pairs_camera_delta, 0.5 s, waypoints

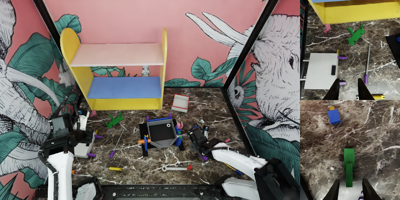R 285 263 869, 21 18 96, 92 29 -25, 34. L -298 152 729, 6 -1 100, 100 8 -6, 28. Camera 878, 0 -64 -77

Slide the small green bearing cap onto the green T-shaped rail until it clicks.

R: position x=-2 y=+5 z=+13 rotation rx=-0.8 ry=-1.0 rz=-0.3 grip=+1 | L: grip=-1
